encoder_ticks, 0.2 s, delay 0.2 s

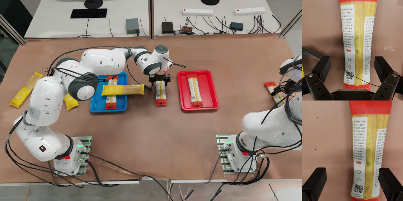R joints -24 8 -21 -142 4 151 -55, 330 -868 79, 0 -1 -100, 12 -99 1, 82. L joints -41 45 -14 -83 12 128 -58, 436 -47 65, 0 1 -100, -2 -100 -1, 82. Camera -184 5 1073, 44 1 -90, -2 -100 -2
1775,2143,1804,429,2091,3764,1423,82,1576,2564,1894,1100,2179,3500,1388,82

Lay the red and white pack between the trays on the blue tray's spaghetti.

1728,2217,1816,486,2159,3768,1329,83,1571,2593,1897,1123,2180,3509,1387,83
